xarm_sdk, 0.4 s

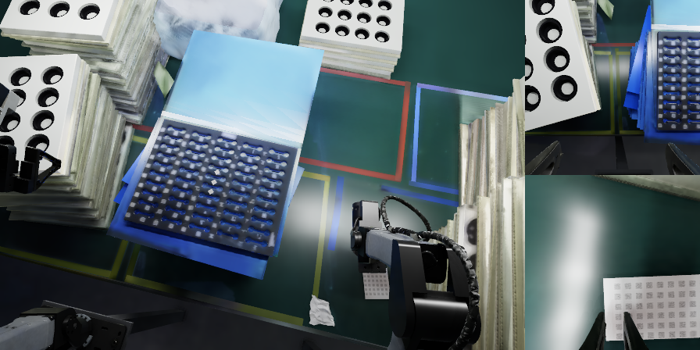R 327 -337 31, 7 -42 -91, -98 -18 0, 19. L 275 354 455, 47 -2 -88, -1 -100 2, 93. Camera 152 -64 943, 35 8 -93, 22 -97 0
right.set_servo_cartesian([327.5, -337.1, 30.7, 179.8, -25.0, -79.6])
right.set_gripper_position(174)
left.set_servo_cartesian([275.3, 353.8, 455.3, 178.9, -27.9, 0.0])
left.set_gripper_position(850)

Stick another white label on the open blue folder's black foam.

right.set_servo_cartesian([329.2, -345.4, 35.0, 178.9, -27.6, -79.3])
right.set_gripper_position(182)
left.set_servo_cartesian([275.3, 353.6, 455.4, 178.9, -27.9, 0.0])
